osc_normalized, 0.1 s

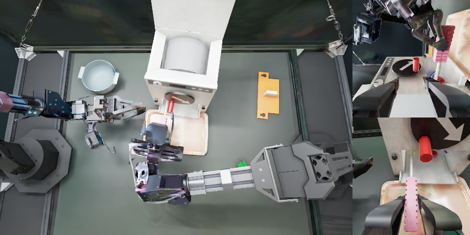R 99 54 79, 77 -11 -63, -14 -99 1, 18. L 148 115 141, 4 -100 0, 1 0 -100, 39. Camera -5 0 703, 22 2 -98, 1 -100 -1

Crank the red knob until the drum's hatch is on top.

[-0.020, 0.002, -0.004, 0.000, 0.000, 0.000, 1.00, 0.000, 0.000, 0.000, 0.000, 0.000, 0.000, -0.45]
